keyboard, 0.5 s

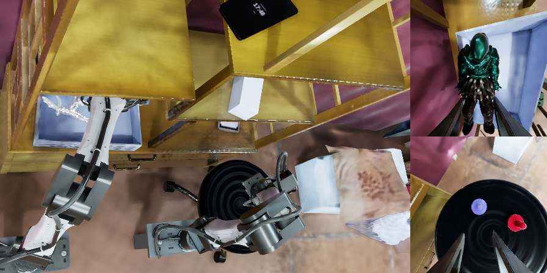R 814 1216 241, 39 88 27, 57 0 -82, 44. L 253 1085 423, 16 95 25, 2 25 -97, 47. Camera 1217, 44 85 28, 89 -46 0

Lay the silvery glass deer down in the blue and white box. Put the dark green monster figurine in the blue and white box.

R> d1 f1 s1 x1 L> x6
